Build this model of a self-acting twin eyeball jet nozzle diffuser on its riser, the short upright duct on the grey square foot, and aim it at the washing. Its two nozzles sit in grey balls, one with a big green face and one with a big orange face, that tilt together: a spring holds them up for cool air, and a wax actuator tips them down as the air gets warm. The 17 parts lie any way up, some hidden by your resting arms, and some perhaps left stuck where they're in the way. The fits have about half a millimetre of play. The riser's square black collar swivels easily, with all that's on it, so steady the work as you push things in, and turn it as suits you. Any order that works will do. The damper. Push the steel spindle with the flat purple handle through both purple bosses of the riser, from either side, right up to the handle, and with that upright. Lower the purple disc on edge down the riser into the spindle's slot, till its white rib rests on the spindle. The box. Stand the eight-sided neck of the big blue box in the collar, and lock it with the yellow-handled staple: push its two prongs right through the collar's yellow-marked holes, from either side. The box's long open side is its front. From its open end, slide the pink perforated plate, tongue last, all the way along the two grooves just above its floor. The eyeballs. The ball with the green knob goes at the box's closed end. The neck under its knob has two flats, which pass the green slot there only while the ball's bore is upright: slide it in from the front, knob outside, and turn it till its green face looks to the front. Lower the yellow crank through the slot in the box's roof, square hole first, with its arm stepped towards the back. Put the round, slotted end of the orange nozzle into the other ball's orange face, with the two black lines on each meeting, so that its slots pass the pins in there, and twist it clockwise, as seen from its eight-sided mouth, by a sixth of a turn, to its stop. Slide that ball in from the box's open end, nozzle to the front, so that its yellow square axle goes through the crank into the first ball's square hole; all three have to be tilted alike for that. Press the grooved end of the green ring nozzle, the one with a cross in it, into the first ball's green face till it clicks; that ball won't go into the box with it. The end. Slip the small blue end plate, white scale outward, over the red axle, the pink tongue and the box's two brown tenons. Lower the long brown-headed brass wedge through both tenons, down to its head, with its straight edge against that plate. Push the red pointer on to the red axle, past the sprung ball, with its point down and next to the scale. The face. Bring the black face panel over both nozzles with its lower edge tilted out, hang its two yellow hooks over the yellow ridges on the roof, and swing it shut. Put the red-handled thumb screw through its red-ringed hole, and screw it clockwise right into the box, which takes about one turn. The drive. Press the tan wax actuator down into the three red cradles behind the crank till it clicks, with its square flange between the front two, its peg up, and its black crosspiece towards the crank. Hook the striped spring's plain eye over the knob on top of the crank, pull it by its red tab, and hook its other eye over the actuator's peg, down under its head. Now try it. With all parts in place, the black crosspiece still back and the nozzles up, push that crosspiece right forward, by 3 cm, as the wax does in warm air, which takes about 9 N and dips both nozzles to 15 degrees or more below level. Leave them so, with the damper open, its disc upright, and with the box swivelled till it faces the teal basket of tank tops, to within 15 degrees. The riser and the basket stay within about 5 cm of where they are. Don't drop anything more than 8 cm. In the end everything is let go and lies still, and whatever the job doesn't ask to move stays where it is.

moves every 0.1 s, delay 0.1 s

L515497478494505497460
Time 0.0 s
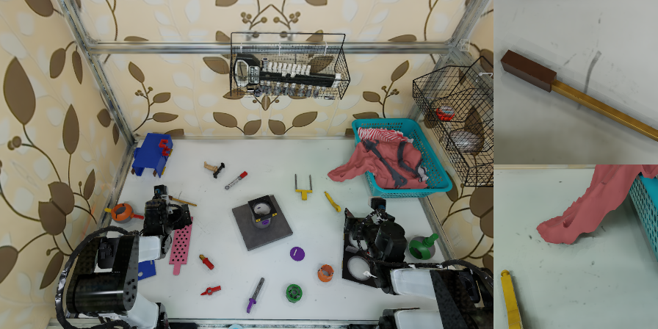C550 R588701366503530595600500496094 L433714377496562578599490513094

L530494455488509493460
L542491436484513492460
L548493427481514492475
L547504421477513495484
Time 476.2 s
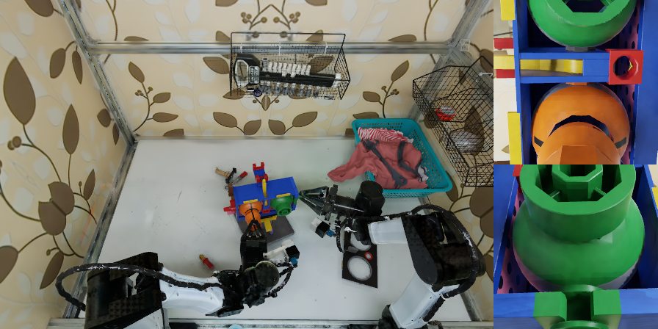C550 R537683369406503535500400508017 L502681344506511599502599489036

L499502501
L498502502
L498501504
L499502504
L500503504
L501504504
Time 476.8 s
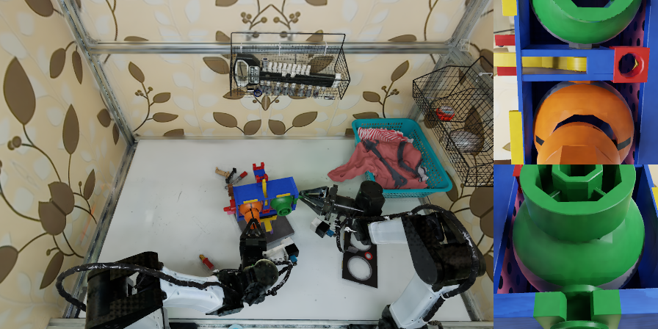C550 R537683369406503535500400509017 L502681345505510599503599490036

L501504504
L500504504
L500504504
L500504503
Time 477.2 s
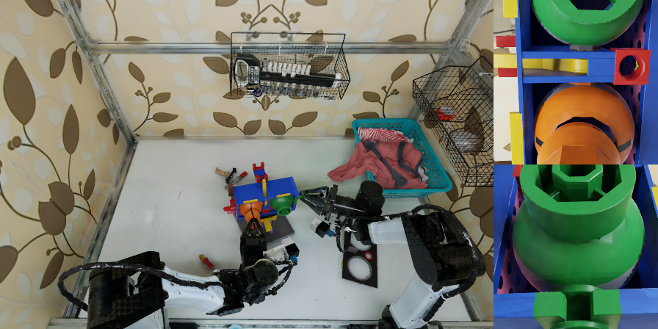C550 R537683369406503535500400509017 L502681345505510599503599490036

L499504503
L499504503
L500504503
L499504503
L500503502
L501503499
L502503499
L502504498498501503490
L503504498499501501490
L503504497499501500490
L503503497499501498490
L503503497500501496490
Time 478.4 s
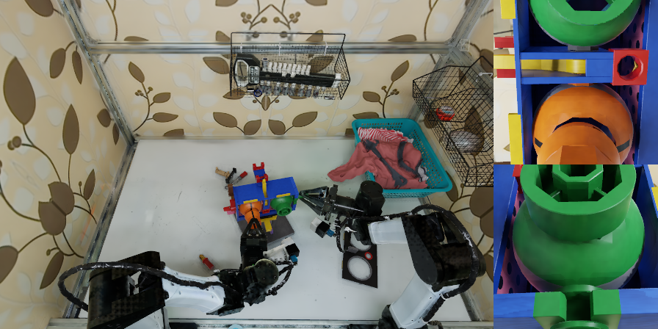C550 R537683369406503535500400509017 L502681345505510599502599490036

L502502497499501498490
L502502497499501500490
L502502497
L502501498
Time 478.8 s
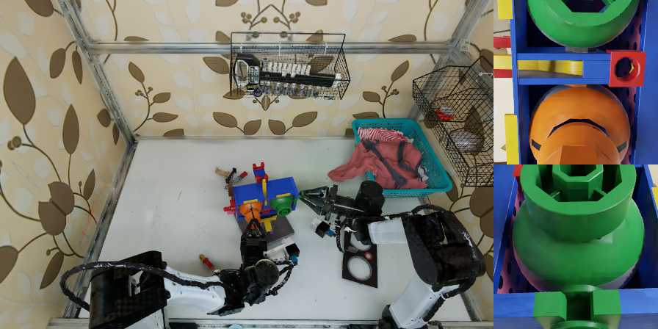C550 R537683369406503535500400509017 L502681345505510599503599490036

L502501500
L501501501
L500500500500500500490
hold
hold
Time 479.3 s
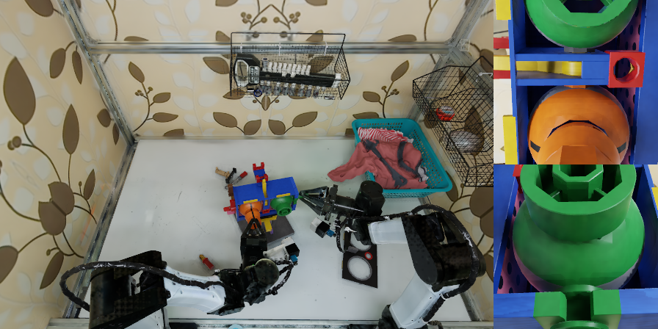C550 R537683369406503535500400509017 L502682345505510599503599490036

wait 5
L500500501
L499500502500501500490
hold
hold
hold
hold
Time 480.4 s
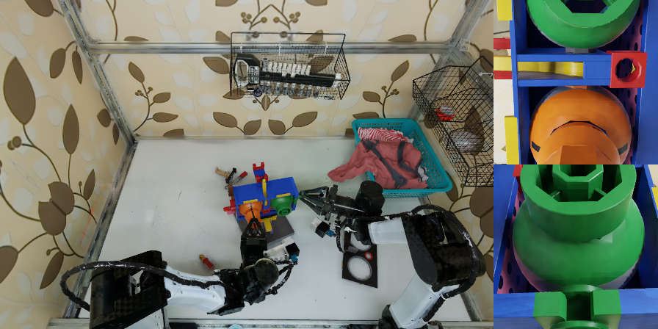C550 R537683369406503535500400509017 L502681345505510599503599490036

L500501501
L502501501
L502501502500500499490
L503501503500500497490
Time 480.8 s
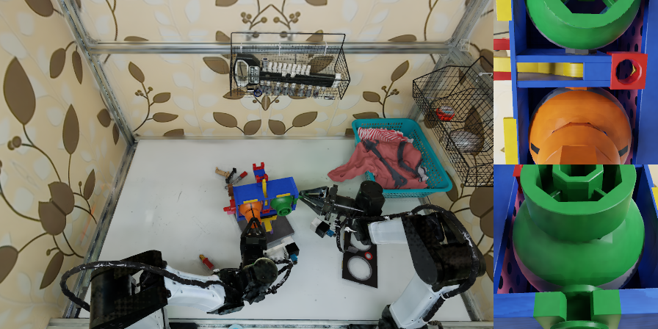C550 R537683369406503535500400509017 L502681346505510599503599490036

L502501505500500499490
L502501505499500501490
L502501505499501503490
L502501504499501505490
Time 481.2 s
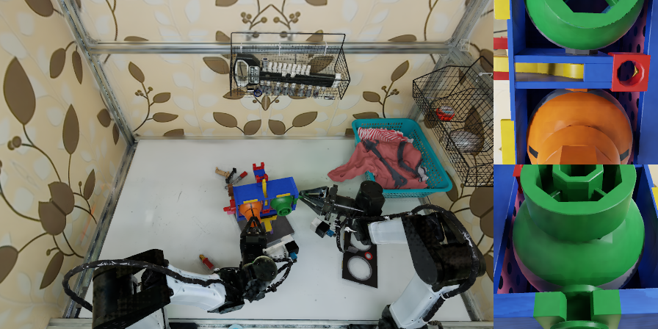C550 R537683369406503535500400509017 L502682347505510599504599490036

L503501503499501503490
L503501501500500500490
L503500500
L503501502
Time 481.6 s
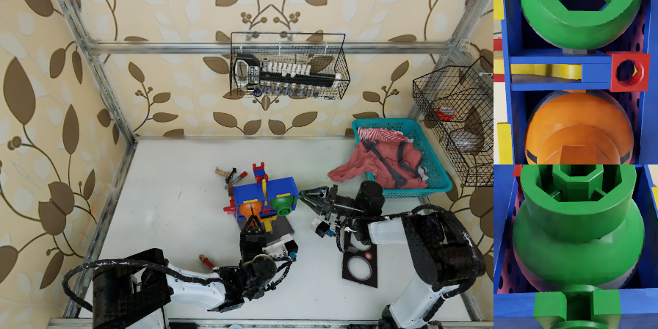C550 R537683369406503535500400509017 L502682348505510599502599490036

L503500503
L502501504
L500500500
hold
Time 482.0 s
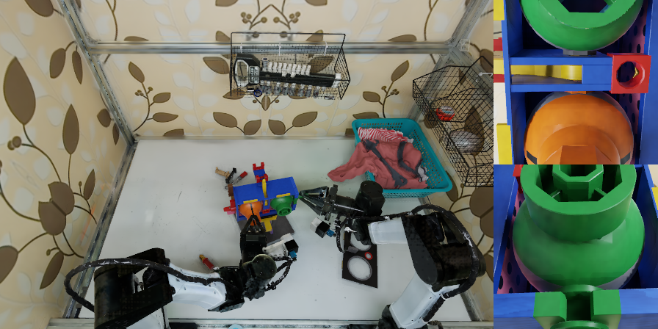C550 R537683369406503535500400509017 L502682348505510599503599490036

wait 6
L499500501
L497500502
L498500501
L497500501
L498500501
L498500501
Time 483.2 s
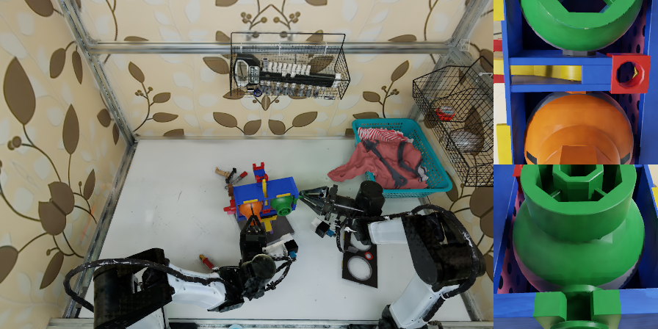C550 R537683369406503535500400509017 L502682348505510599503599490036

L498500501
L498500501
L498500501
L498500501
L498500501
L498500501
L498500501
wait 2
L500500501498500509490
L501500501497502517490
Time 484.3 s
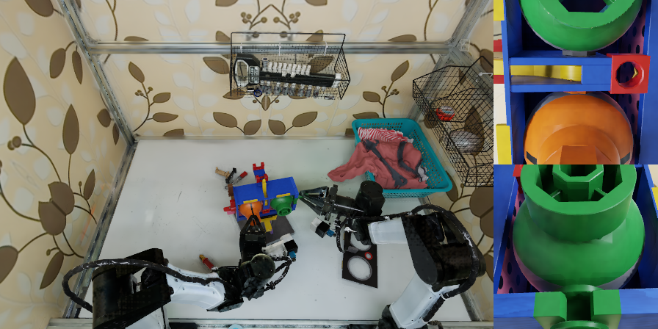C550 R537683369406503535500400509017 L502682348506510599503599489036

L501500501496502524490
L501501501496503528490
L501501501495503530490
L501501501495503532490
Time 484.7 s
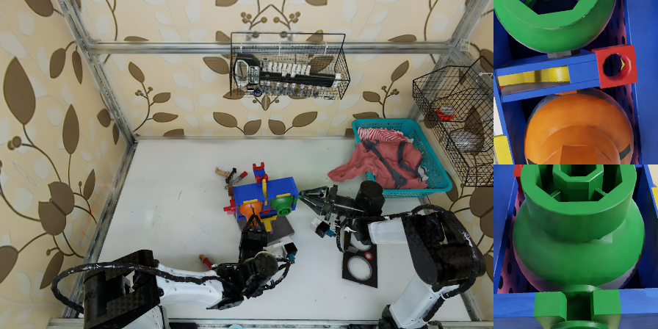C550 R537683369406503535500400509017 L502682348506515599484598486036

L501501501495503532490
L501501501495503533490
L501501500495503533490
L501501500495504533490
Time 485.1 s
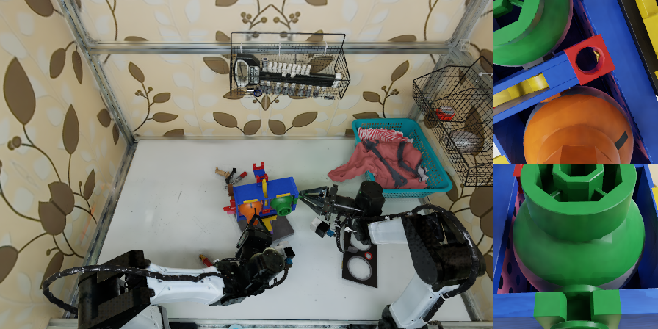C550 R537683369406503535500400509017 L502682348504522597454587482036

L501501500495504532490
L501501500495504532490
L501501501495504531490
L501501500496503530490
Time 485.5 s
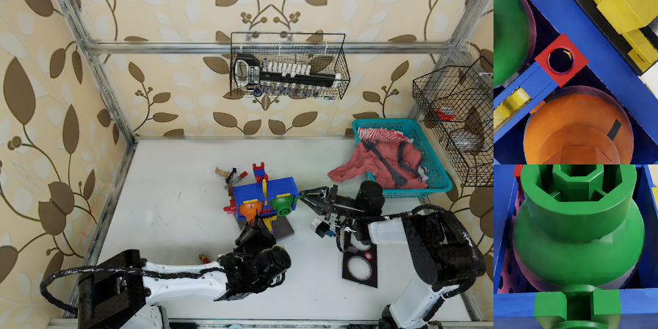C550 R537683369406503535500400508017 L502682348501528596433572480036

L501501500497503528490
L500501500497502525490
L501501500499501519490
L501501500500500513490
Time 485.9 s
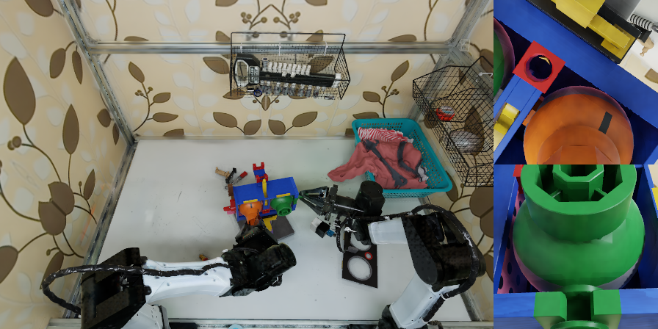C550 R537683369406503535500400508017 L502682348498532595419555480036

L501501500501500509490
L501501500501500507490
L501501500501500506490
L501501500501499505490
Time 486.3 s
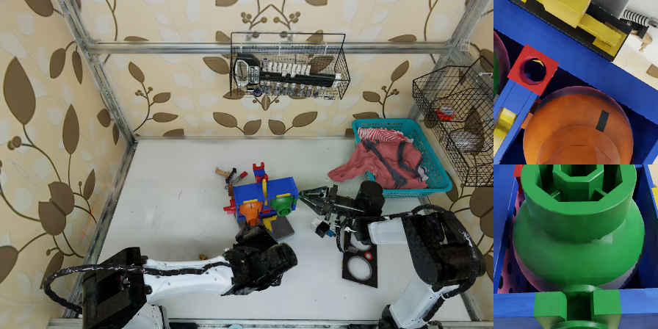C550 R537683369406503535500400508017 L502682348497532595416550480036

L501501501501499504490
L501500501501499504490
L501500500501500502514
L500500500500500500512
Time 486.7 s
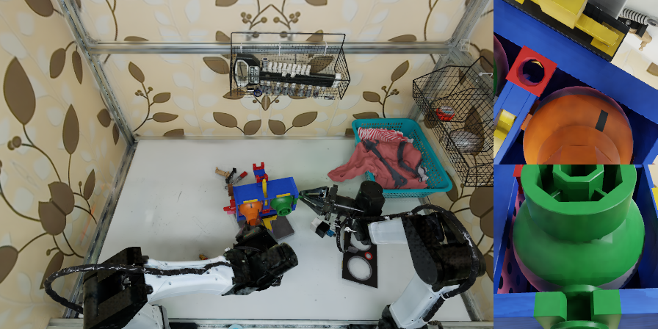C550 R537683369406503535500400508017 L502682348497532595415549481036

L500500500500500500511
L502500498
L504500496
L504500496
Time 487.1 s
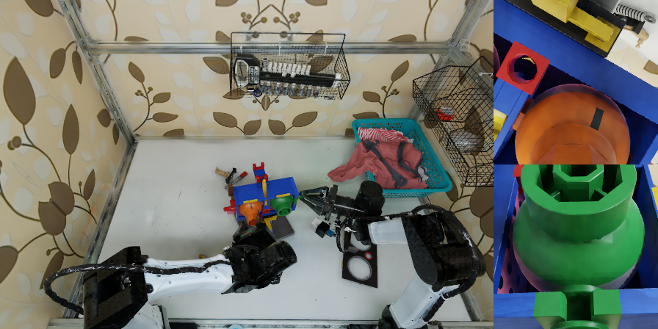C550 R537683369406503535500400508017 L500682349495532595415549479046

L504500496
L504500496
L503500497
L503500498
L502500498
hold
L501497489
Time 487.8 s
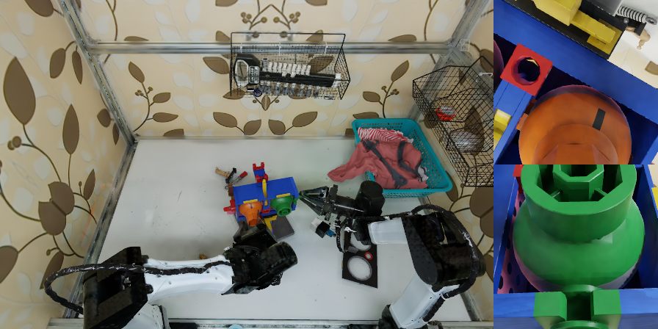C550 R537683369406503535500400508017 L501682348496532595415549480046

L501493478
L502489473
L500486474
L495488482501497499500
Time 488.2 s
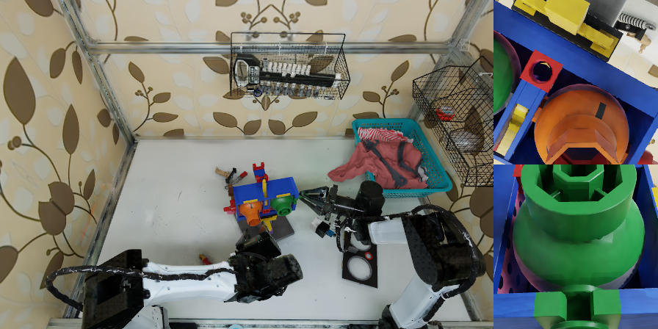C550 R537683369406503535500400508017 L504681340499533594415549482046

L492493488501497500500
L492497495501497501500
L494497499
L497496501
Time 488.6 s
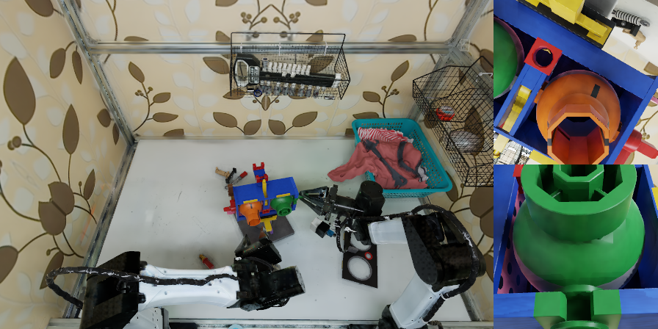C550 R537683369406503535500400508017 L502680337498533594415549481046

L499495501
L500495501
L500495501
L501496501
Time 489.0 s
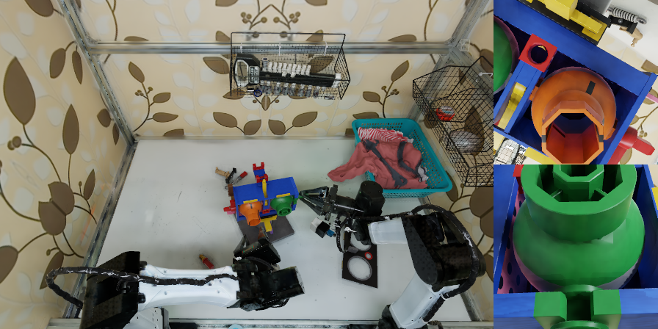C550 R537683369406503535500400508017 L502679337497533594415549480046

L500498501
hold
hold
hold
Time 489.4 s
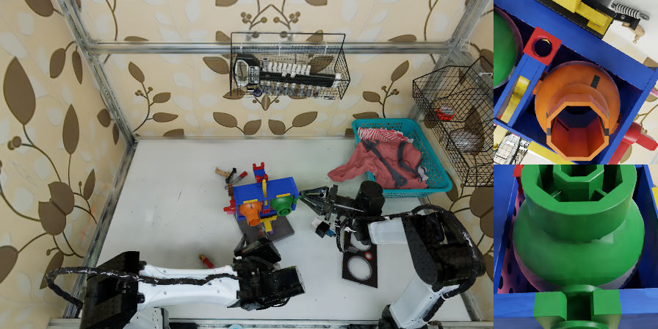C550 R537683369406503535500400508017 L502679337497532595415550480046

R500500500507500501500
R500499501515500503500
R500499501516500503500
R500499501514500503500
R500499500501500502500
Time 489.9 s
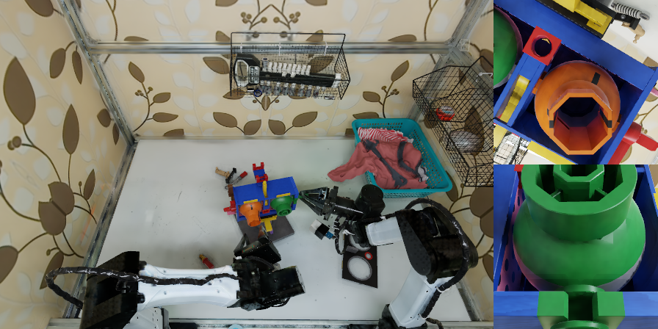C550 R537683369406498535502400498017 L502679337497532595415550480046

R500501500490501501500
R500501500495500501500
R500500500503500502500
R500500500513500503500
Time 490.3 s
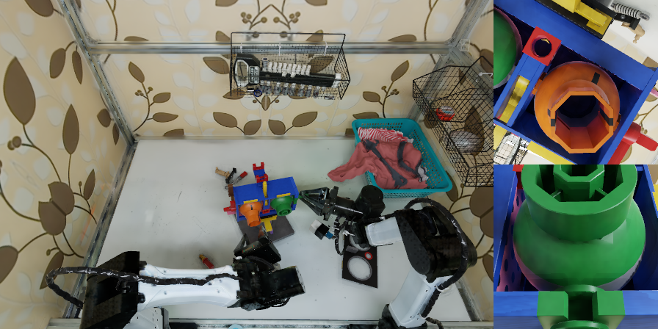C550 R537683369407497535502400499017 L502679337497532595415549480046

R500499500519500504500
R500498500521500500500
R500497499515500499500
R500498499510500499500
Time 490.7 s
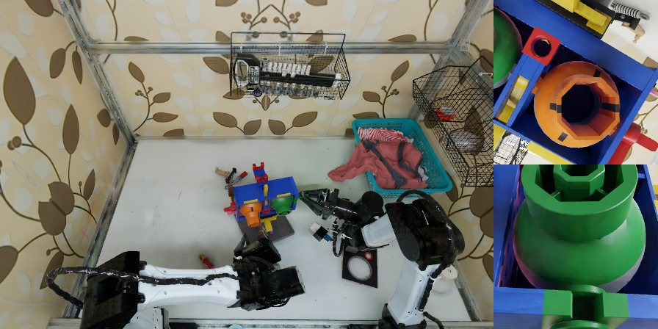C550 R537683369407490535504401484017 L502679337497532595415549480046

R500499500507500499500
R500499500506500499500
R500499500505500499500
R500499500505500499514
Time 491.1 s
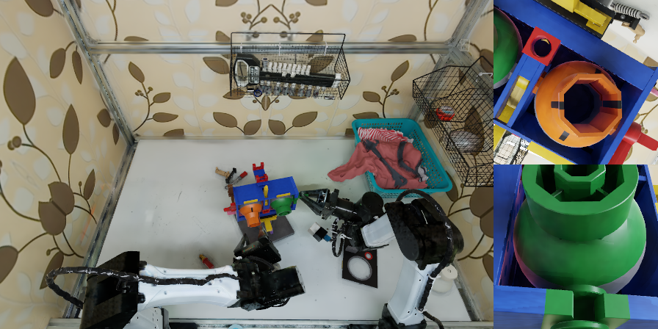C550 R537683369407490535504402482017 L502679337497532595415549480046

R500499500505500500513
R500498500504500500508
R500493499505500501500
R500494500503500501500
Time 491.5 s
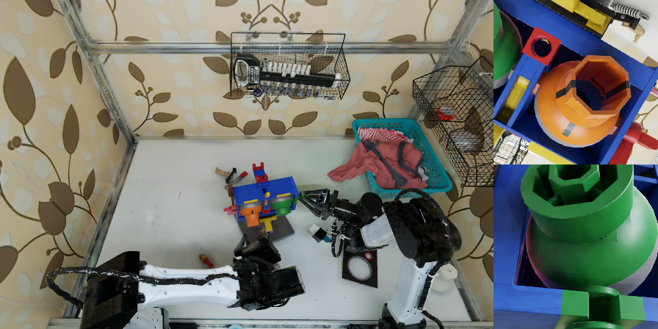C550 R537684369407490535503402480029 L502679337497532595415549480046

R500494500503500501500
R500495500
R500496500
R500497500
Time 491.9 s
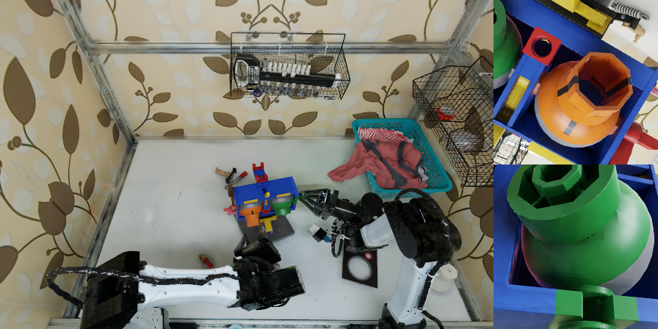C550 R537683369407489534503402478029 L502679337497532595415549480046

R500498500
hold
R505499499490499500500
R511500497480500499500
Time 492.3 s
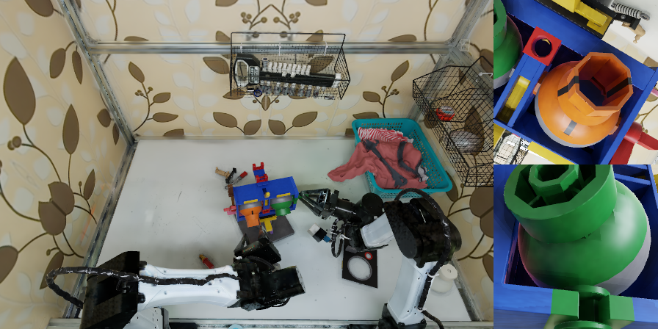C550 R537683369407489534503403478029 L502679337497532595415549480046

R520500494479500499500
R526500490481500500500
R523506492493500501500
R517507492505499502500
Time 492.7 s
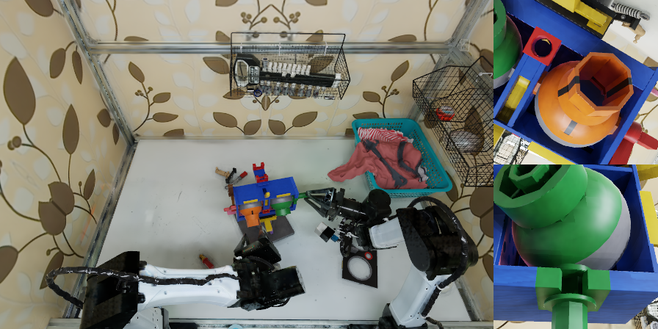C550 R542682367407495536503400491029 L502679337497532595415549480046

R510503493510498501500
R506501493511498501500
R504496495508499501500
R503497496505499501500
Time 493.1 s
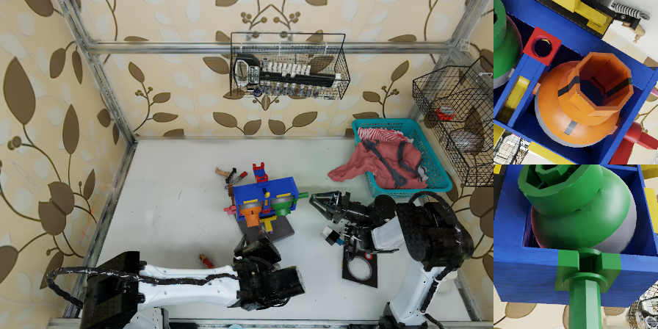C550 R545684366406492534503401485029 L502679337497532595415549481046

R503500498503500501500
R503501499
R504502499
R503502499
